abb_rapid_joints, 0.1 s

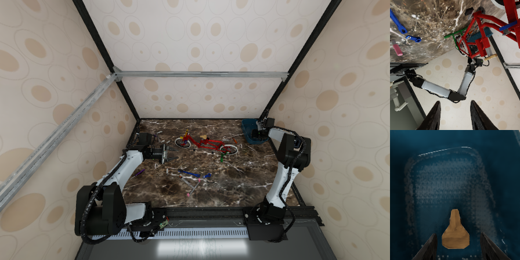R joints -15 128 90 -18 -5 -7, 533 -439 38, 56 -7 -82, -13 -99 0, 54. L joints 0 78 50 -38 63 -86, 275 157 192, 19 -89 -41, 89 -2 45, 36. Camera -55 63 793, 65 -1 -76, -1 -100 1
T_ROB_R: MoveAbsJ [-15.4,127.7,90.1,-17.8,-4.7,-7.1], vmax, fine, tool0;
T_ROB_R: g_MoveTo 53.9;
T_ROB_L: MoveAbsJ [0.3,78.4,50.2,-37.6,63.5,-86.4], vmax, fine, tool0;
T_ROB_L: g_MoveTo 36.3;

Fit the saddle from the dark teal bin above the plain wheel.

T_ROB_R: MoveAbsJ [-15.1,127.9,90.0,-17.5,-4.6,-7.2], vmax, fine, tool0;
T_ROB_R: g_MoveTo 54.6;
T_ROB_L: g_MoveTo 36.9;
